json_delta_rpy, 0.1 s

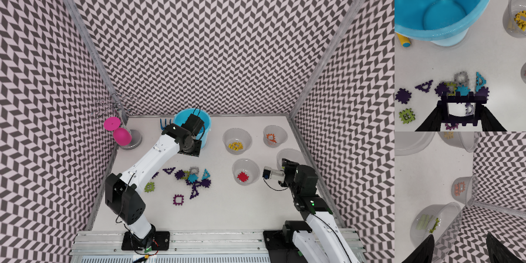R 276 -319 157, 87 -8 -48, 48 -3 87, 63. L 332 106 215, 37 -11 -92, -23 -97 3, 48. Camera -103 74 892, 63 1 -78, 0 -100 -1

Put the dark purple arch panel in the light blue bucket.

{"left": {"position": {"x": 28.5, "y": 4.7, "z": 3.5}, "rotation": {"roll": -0.2, "pitch": -0.9, "yaw": -0.3}, "grip": 0.34}}
